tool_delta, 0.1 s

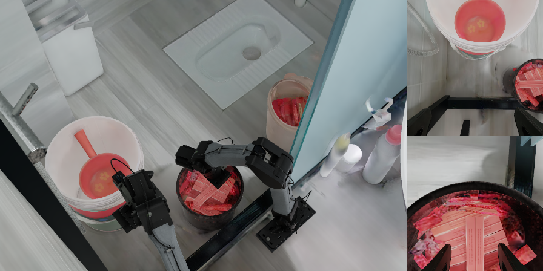R 53 1644 707, 26 94 21, 68 -2 -73, 52. L -192 1367 493, -33 87 36, 75 0 67, 92. Camera 1874, 0 89 47, 100 0 0

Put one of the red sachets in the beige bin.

R494498510500501500499
